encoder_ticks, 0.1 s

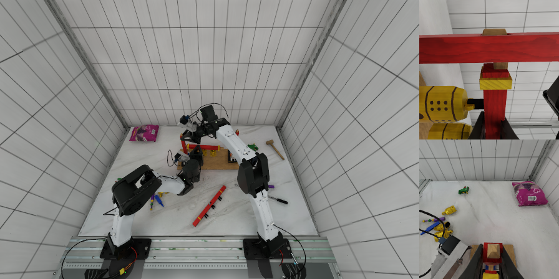R joints 27 132 128 -42 -51 -39, 446 79 222, 3 89 -45, 100 -3 0, 18. L joints -46 120 58 63 -43 -90, 440 5 147, 100 -7 -1, 1 -1 100, 18. Camera -47 -62 794, 64 1 -77, 0 -100 -1
2358,3547,3510,1571,1463,1607,18,1521,3414,2704,2762,1564,1025,18

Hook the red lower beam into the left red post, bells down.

2363,3548,3514,1571,1464,1611,3,1522,3414,2705,2762,1552,1026,3
